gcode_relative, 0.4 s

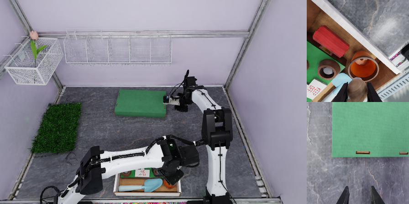R 515 -186 64, 31 42 -85, 94 -5 32, 29. L 111 -124 92, 1 -5 -100, -76 -65 2, 26. Camera -128 -54 864, 65 -1 -76, -1 -100 0

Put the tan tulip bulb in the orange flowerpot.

T1 G91 G1 X-0.4 Y-0.1 Z-0.1 A0.0 B0.0 C0.0 S28.8
T2 G91 G1 X0.0 Y0.0 Z0.0 A0.0 B0.0 C0.0 S19.0
